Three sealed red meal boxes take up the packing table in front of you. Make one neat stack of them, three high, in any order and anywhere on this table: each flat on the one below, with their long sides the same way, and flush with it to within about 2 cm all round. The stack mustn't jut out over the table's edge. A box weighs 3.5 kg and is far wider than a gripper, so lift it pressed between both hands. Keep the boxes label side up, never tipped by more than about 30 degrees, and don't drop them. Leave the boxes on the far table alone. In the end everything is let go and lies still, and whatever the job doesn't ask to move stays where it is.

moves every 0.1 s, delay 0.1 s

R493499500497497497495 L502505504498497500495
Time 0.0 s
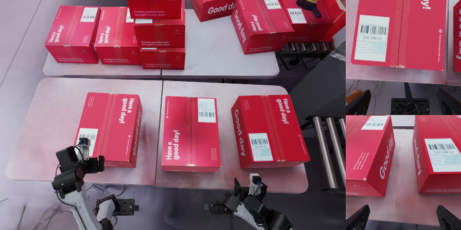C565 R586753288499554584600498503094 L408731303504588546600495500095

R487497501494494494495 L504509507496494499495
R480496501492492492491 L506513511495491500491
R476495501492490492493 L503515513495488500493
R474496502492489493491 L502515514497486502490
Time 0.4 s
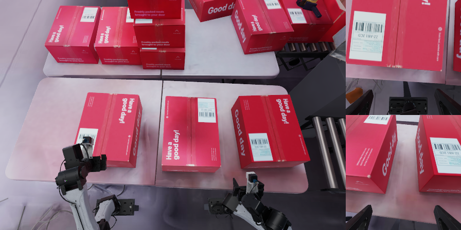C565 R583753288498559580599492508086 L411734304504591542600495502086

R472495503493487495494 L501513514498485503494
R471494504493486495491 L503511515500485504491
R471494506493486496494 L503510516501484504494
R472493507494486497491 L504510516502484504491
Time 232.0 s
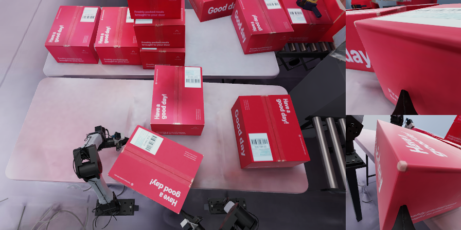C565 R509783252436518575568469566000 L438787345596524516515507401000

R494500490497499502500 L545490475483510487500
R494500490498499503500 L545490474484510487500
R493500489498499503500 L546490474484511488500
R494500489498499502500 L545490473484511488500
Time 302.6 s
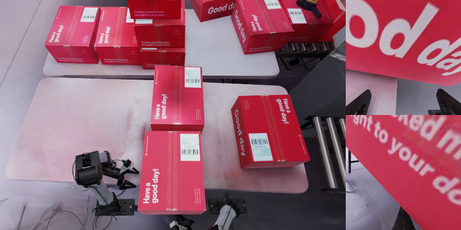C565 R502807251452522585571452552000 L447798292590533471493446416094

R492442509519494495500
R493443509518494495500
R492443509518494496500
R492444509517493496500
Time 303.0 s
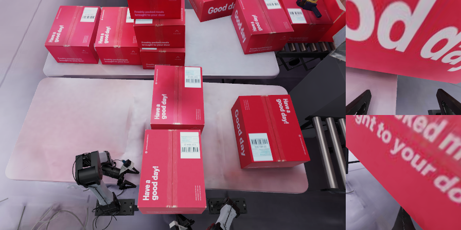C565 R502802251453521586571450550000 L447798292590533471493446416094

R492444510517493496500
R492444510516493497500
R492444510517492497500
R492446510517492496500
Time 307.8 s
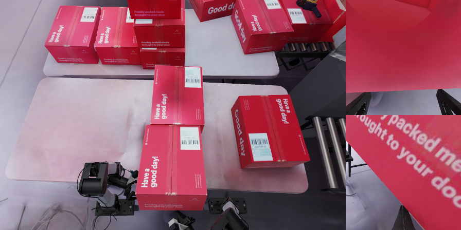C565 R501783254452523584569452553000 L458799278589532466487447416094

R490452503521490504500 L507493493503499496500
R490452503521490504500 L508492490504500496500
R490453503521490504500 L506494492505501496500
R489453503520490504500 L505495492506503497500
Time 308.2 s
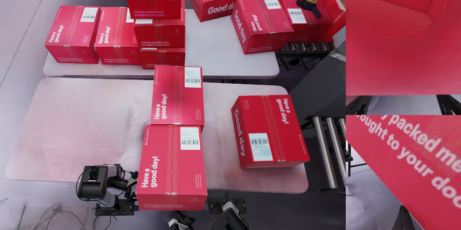C565 R502783254452523584569451553000 L459797276590529468489444418094

R489453503520490505500 L505496491506504497500
R489453503520491505500 L505495488506504497500
R488453503519491506500 L505495486506504497500
R488453503519491506500 L504495485506505497500
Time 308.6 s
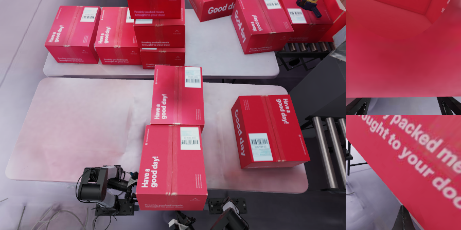C565 R502783254451523584568450553000 L460796275591527469489443418094

R487454504519491505500 L503497488506505498500
R487454504519491505500 L503498489506505498500
R487454504519491506500 L502499490506505499500
R487454504518491507500 L502499490506505499500
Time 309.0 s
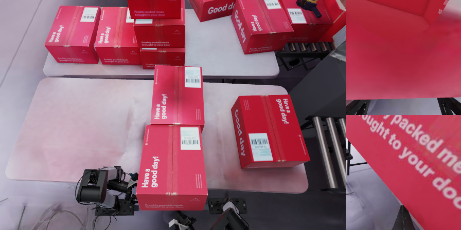C565 R502782254451523584567449553000 L461796273591526469488443419094

R487454504518491507500 L502499491506505499500
R487454504518491507500 L502500491506505499500
R487454504518491507500 L502500491506505499500
R487454503518491508500 L502500491506505499500
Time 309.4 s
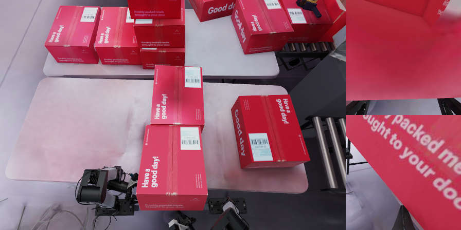C565 R502783254451523584566447553000 L461795273592526469488443419094

R487454503517491508500 L502500491506505500500
R488458505516493508500 L502495492505505497500
R489462506516494508500 L502491492504504495500
R490466508515495507500 L503487493504503493500
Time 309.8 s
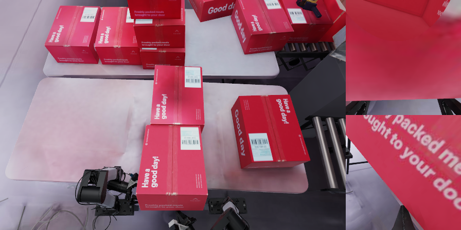C565 R502782254451523584567448553000 L461795273592525469488443419094

R492469509516495505500 L503484496503501492500
R493474510516496502500 L504482500499497491500
R495478511514498501500 L506481503494494491500
R497482511513499500500 L507479505489492491500
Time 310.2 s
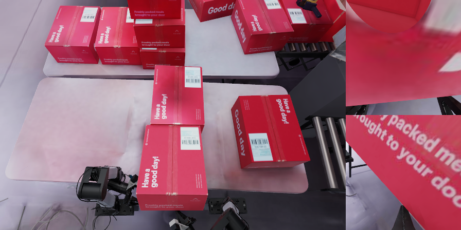C565 R502782254451523584570452553000 L461793271591522466482446418094

R498486512512500499500 L508476507486489491500
R500490513510500498500 L508474507483488491500
R502494513507500498500 L508472508480487490500
R502494513507500498500 L508472508480487491500
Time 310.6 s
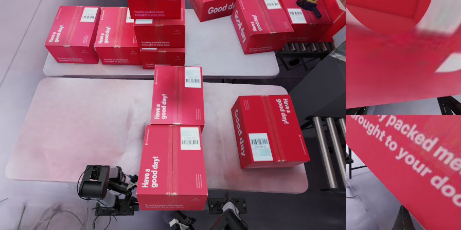C565 R502783254451522584571454553000 L461793271591521465481446418094

R502497513505501498500 L508471509479486490500
R503498512503502498500 L508469511478485491500
R503500512501502498500 L508468511477484490500
R504503511499503498500 L508467512475483490500
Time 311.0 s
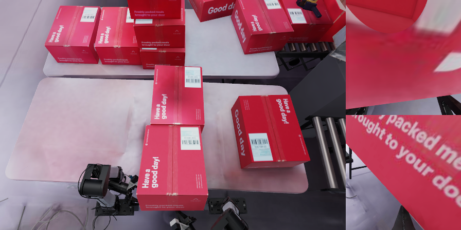C565 R502783254450521584570453554000 L461793270591520464480446418094

R504505510498503498500 L508466513473483490500
R504507510497503497500 L508465514472482490500
R504506509498503496500 L508465514472482491500
R504504508499503497500 L508465515473482491500
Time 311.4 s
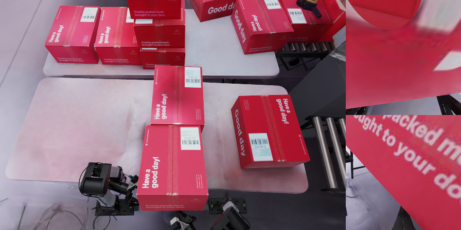C565 R502785255450523583571456555000 L462793270591518463479445419094

R503502507500503497500 L508465516474482491500
R503502507501502497500 L508465516474481491500
R503502507501502497500 L508465516474481491500
R503501507501502497500 L507465516474481491500
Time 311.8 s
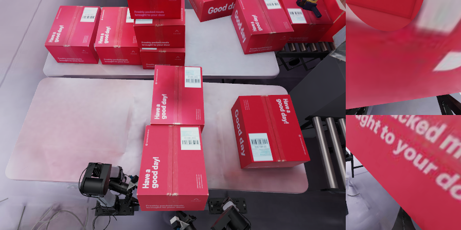C565 R503785255451525583571456555000 L462793270591519463479445420094

R503500506501502498500 L507466516473481491500
R503500506 L507466517473481491500
R503500506 L507466516473482491500
R503500506 L507466516473482491500
R503500506 L507466516473482491500
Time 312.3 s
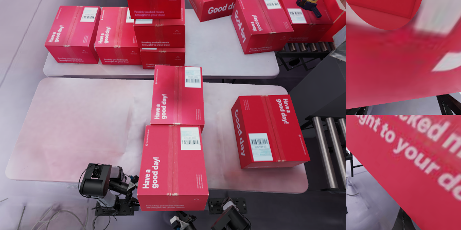C565 R503785256451525583570455555000 L462793269591519463478445420094

R503500506 L507466516474482491500
R503500506 L507466516474482491500
R503500505 L507466516474481491500
R503501504 L508465518473480491500
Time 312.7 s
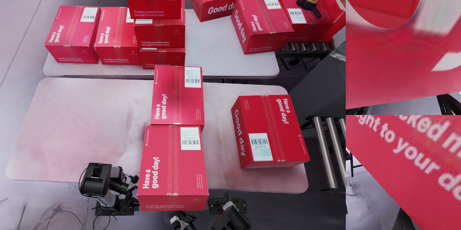C565 R503785256451525583571455555000 L462793269591518463478445420094

R503502503 L508464520472479490500
R504503502 L508463522472478489500
R504503501 L508462524471477489500
R504504500502501497500 L508461526471476488500
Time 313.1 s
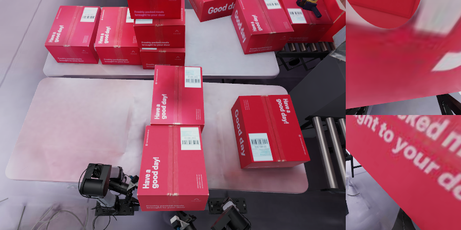C565 R503785256451526583571457555000 L462793269591519463478444420094

R505505500502501496500 L508460528471475488500
R505506498502501496500 L508459531471474487500
R505507497502501496500 L508459533470473487500
R504506497502501496500 L508459532470473487500
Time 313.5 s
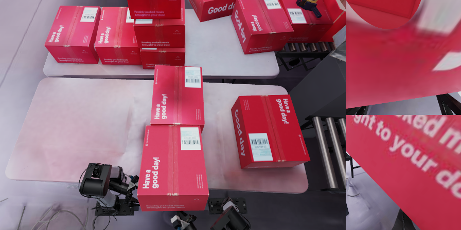C565 R503786256452525584572457554000 L462793269591518462478444420094

R502505496501500497500 L508459532470473487500
R501505495 L508459532470473487500
R501504495 L508459532470473487500
R501504495 L508459533471473486500
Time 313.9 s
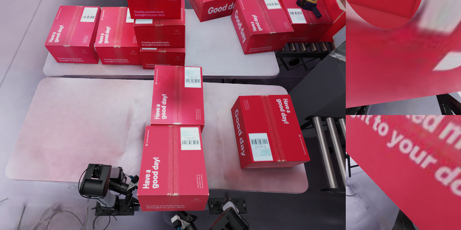C565 R504786256453525585572455553000 L462793269591519463479443420094

R500504495 L508459533471473486500
R500504495 L508459533471473486500
R500504495 L508458533471473486500
R500504495 L508458533471473486500
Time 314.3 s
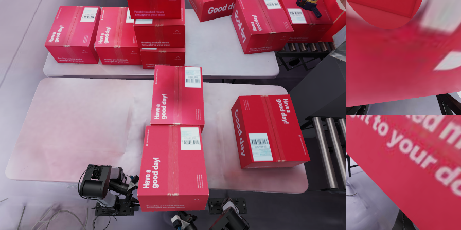C565 R504786256453525585572455553000 L462793269591519463480443421094

R500504495 L508458533472473486500
R500504496 L508458533472474485500
R500504496 L508458533472474485500
R500504496 L508458534472474484500
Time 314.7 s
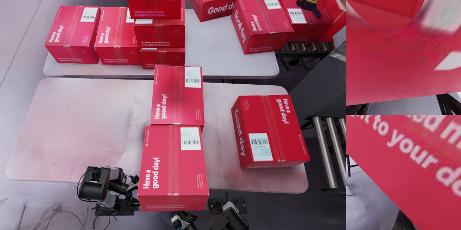C565 R504786257453525585572455553000 L462793269591520463481442421094

R500504496 L508458534472474484500
R500504496 L508458534472474484500
R500504496 L508458534473474485500
R499503496 L508458534474473485500
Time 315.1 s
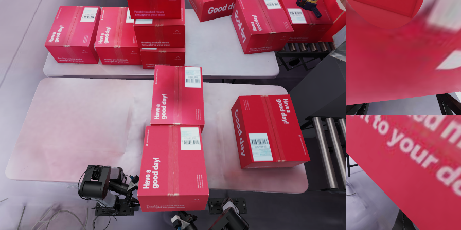C565 R504787257453525585571454553000 L462793269591519463480441422094

R499502496 L508458534474473485500
R499501496 L508458534474473485500
R499502496 L508458534474473485500
R499502496 L508458534474473485500
R499502496 L508458534474473485500
R499502496 L508458534474473485500
R499502496 L508458534474473485500
R499502497 L508458534474473485500
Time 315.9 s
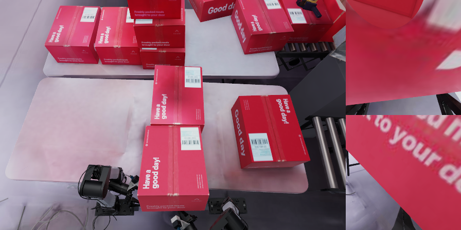C565 R504787256453525585571453553000 L462793269591519463480441422094

R499501498 L508458534474473485500
L508458534474473485500
L508458534474473485500
L508458534474473485500
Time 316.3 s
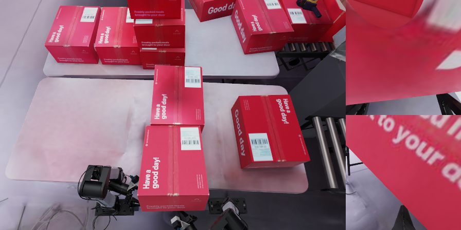C565 R504787256453525585571454553000 L462793269591520463480441422094

L508458534474473485500
L508458534474474485500
L508458534474474484500
L508458534474474484500
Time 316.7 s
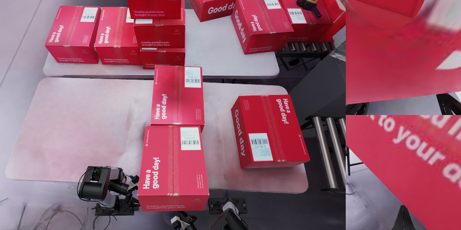C565 R504787256453525585571454553000 L462793269591520463481441422094

L508458534474474484500
L508458535474473484500
L508458535474473484500
L508457535475473485500
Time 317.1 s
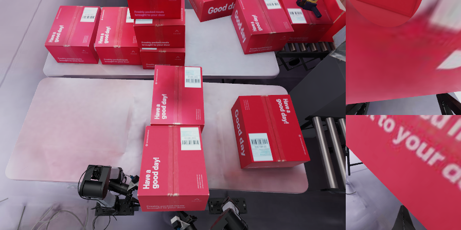C565 R504787256453525585571454553000 L462793269591519462480440422094

L508457535475473485500
L508457535475473485500
L508457535475473485500
R506501489 L508457535475473485500
R511502478499500499500 L508457535475473485500
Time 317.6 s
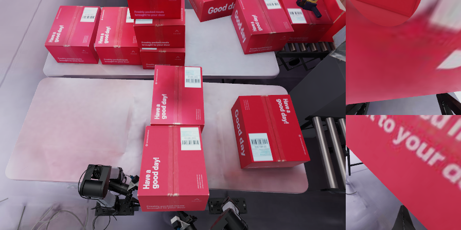C565 R504787255453526585571454553000 L462793269591519462480440422094

R517500472 L508457535475473485500
R523496475501502500500 L508457535475473485500
R515485481501502500500 L508457535475473485500
R505476483500500501500 L508457535475473485500
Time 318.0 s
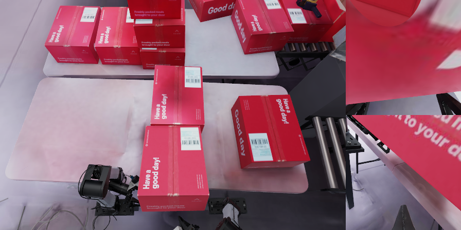C565 R506789243449527582569456557000 L462793269591519462480440422094

R496466484498498501500 L508457535475473485500
R492461483497495501500 L508457535475473485500
R490454483496494501500 L508457535475473485500
R488449485496493501500 L508457535475473485500
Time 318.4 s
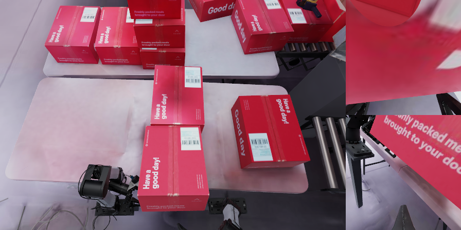C565 R504782236446529579569462561000 L462793269591519462480440422094

R487446489498493501500 L508457535475473485500
R487443493499493501500 L508457535475473485500
R486438501499494502500 L508457535475473485500
R485434508499496504500 L508457535474473485500
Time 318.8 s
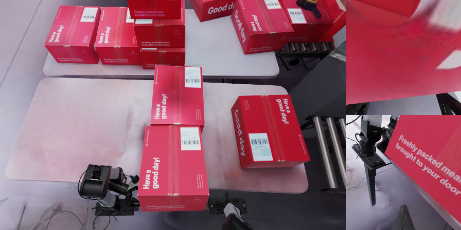C565 R500768230441535573567470568000 L462793269591519462480440422094

R486431520499498505500 L508457535474473485500
R487430529499500505500 L508457535474473485500
R490433539500502505500 L508457535474473485500
R492434544499504505500 L508457535474473485500
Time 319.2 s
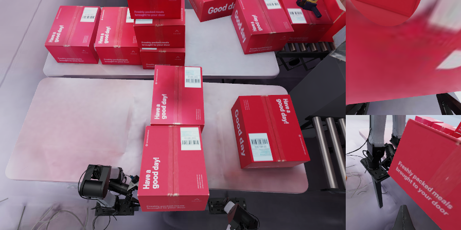C565 R495750234439537570568479570000 L462793269591519462480440422094

R495440550499506506500 L508457535474473485500
R497444553498507506500 L508457535474473485500
R501455552499508505500 L508457535474473485500
R503462548498508504500 L508457535474473485500
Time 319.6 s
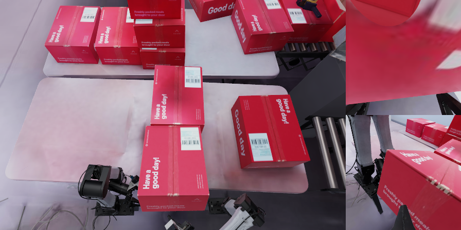C565 R494733249443537573574485565000 L462793269591519462480440422094

R504470543498507503500 L508457535474473485500
R505479543497507502500 L508457535474473485500
R507485545495507501500 L508457535474473485500
R507489545494508501500 L508457535474473485500
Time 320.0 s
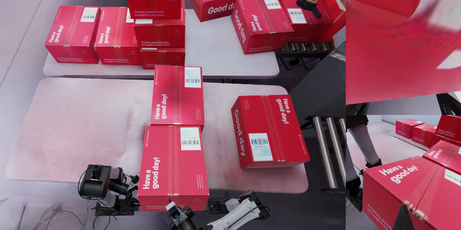C565 R496726264450538578580486558000 L462793269591519462480440422094

R508498544493507499500 L508457535474473485500
R507506542493506497500 L508457535475473485500
R507510540492505496500 L508457535474473485500
R507511538491503495500 L508457535474473485500
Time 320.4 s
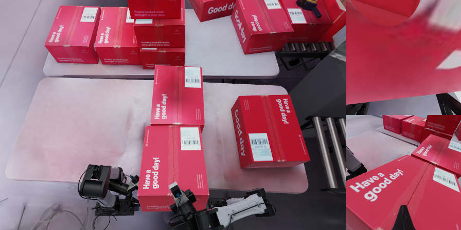C565 R499726280461544581586487549000 L462793269591519462480440422094

R508511538491502494500 L508457535474473485500
R508511533491500494500 L508458535475473485500
R510510533490498493500 L508458535474473485500
R512509533489496492500 L508458535475473485500
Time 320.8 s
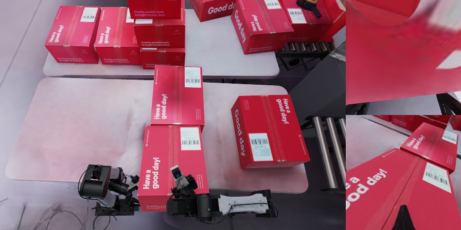C565 R503730293471555578588483544000 L462793269591519462480440422094

R511506527491495494500 L508458535474473485500
R513503526491494495500 L508457535474473485500
R515501526491492495500 L508457535474473485500
R512498522492493497500 L508457535474473485500
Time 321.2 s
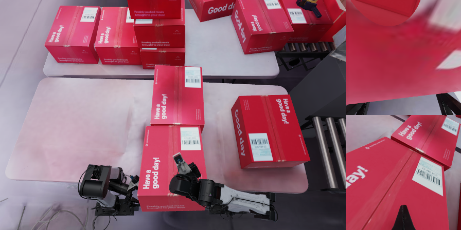C565 R509735304479566572586478546000 L462793269591519462480440422094

R515494523493493499514 L508458535474473485500
R517492522494492500510 L508458535475473485500
R517492520495493501507 L508458535475473485500
R522491521497493501508 L508457535474473485500
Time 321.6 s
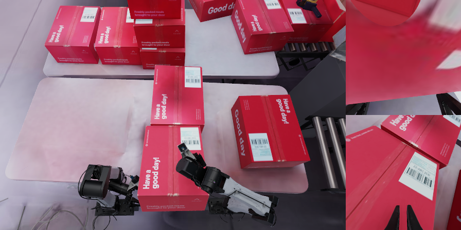C565 R516738314483575564585478548011 L462793269591519462480440422094

R523490520497493502509 L508457535475473485500
R521489518499493502506 L508458535475473485500
R524490518499494503511 L508458535475473485500
R526491516500493503510 L508457535474473485500
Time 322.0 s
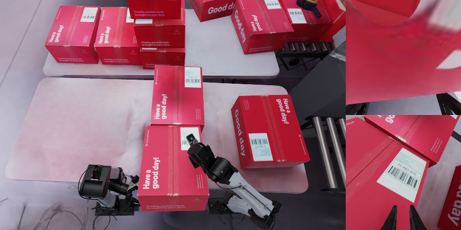C565 R526739321485579559584478550021 L462793269591519462480440422094

R523491514500494503505 L508457535474473485500
R527494512501493503511 L508458535475473485500
R528499510500492503511 L508458535475473485500
R523499507501492503506 L508458535475473485500
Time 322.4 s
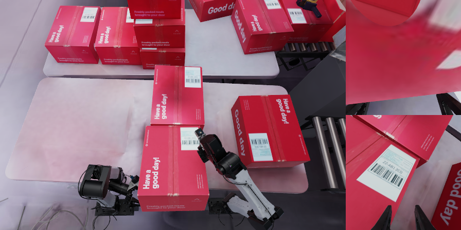C565 R536739326485581556583480551036 L462793269591519462480440422094

R524503505501491504510 L508458535475473485500
R524507502501489505510 L508457535475473485500
R519506502502491505506 L508457535475473485500
R517508501503491506510 L508458535474473485500
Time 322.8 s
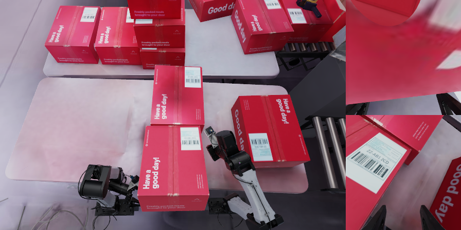C565 R548743328484584552583483553049 L462793269591519462480440422094

R514512500504489507510 L508458535474473485500
R515512501504490507506 L508458535474473485500
R514516501504491507511 L508458535474473485500
R509519501505489507510 L508458535474473485500
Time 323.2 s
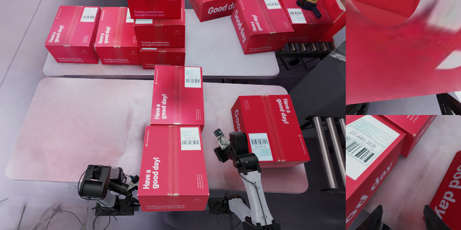C565 R557750326479586547582489556061 L462793269591519462480441422094

R509524499505490507505 L508458535474473485500
R506527499505489507510 L508458535474473485500
R501528499505488508510 L508458535474473485500
R498529499505487508506 L508458535474473485500
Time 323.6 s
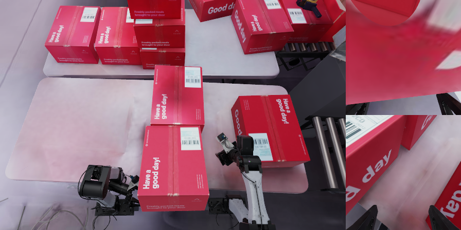C565 R562762323473587542579495561075 L462793269591519462480441422094

R494530498505486509511 L508458535474473485500
R491531497505485509510 L508458535474473485500
R489531496505485510505 L508458535474473485500
R486531494504484511507 L508458535474473485500
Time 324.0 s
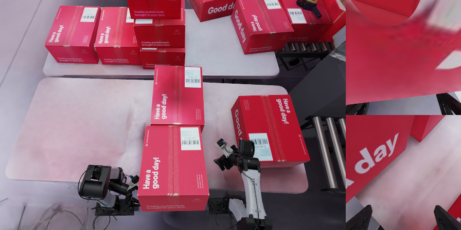C565 R562775319464586535573503568088 L462793269591519462480441422094

R484531492504484511507 L508458535474473485500
R482529490505484512500 L508458535474473485500
R481528487505484513500 L508458535474473485500
R480527485505483514500 L508458535474473485500
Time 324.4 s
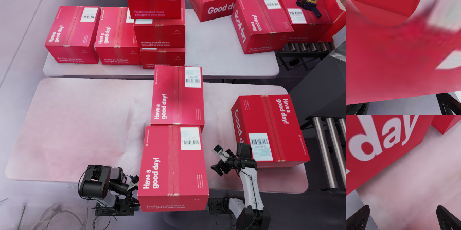C565 R558788314453584525563512577094 L462793269591519462480441422094

R481522487505485513500 L508458535474473485500
R480520484506485515500 L508458535474473485500
R478519482506485517500 L508458535474473485500
R481514485506487516500 L508458535474473485500
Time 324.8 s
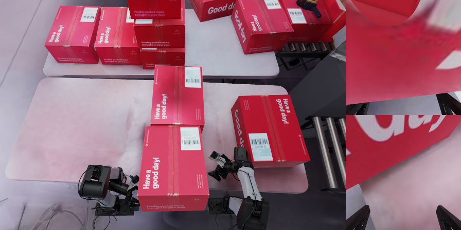C565 R553798307441579516550520584094 L462793269591519462480441422094

R480511484506488517500 L508458535474473485500
R481507486508489518500 L508458535474473485500
R481506485507491518500 L508458535474473485500
R482503486507492519500 L508458535474473485500
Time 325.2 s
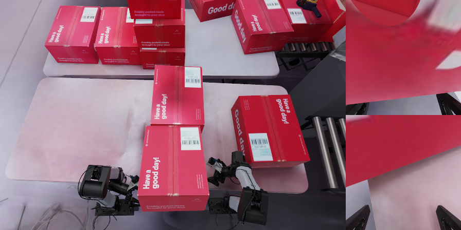C565 R548804300430571508536526589094 L462793269591519462480441422094

R484499489508494519500 L508458535474473485500
R486497492507496519500 L508458535474473485500
R488495493507497517500 L508458535474473485500
R488493496508498519500 L508458535474473485500
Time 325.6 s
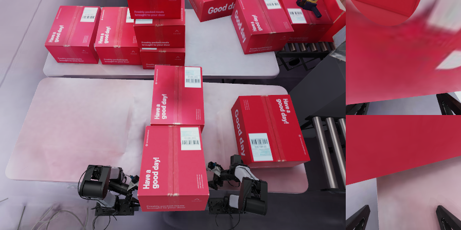C565 R545806296421561504527529592094 L462793269591519462480441422094

R487492496509500522500 L508458535474473485500
R488492497508501520500 L508458535474473485500
R491490502509503521500 L508458535474473485500
R494489508510505521500 L508458535474473485500
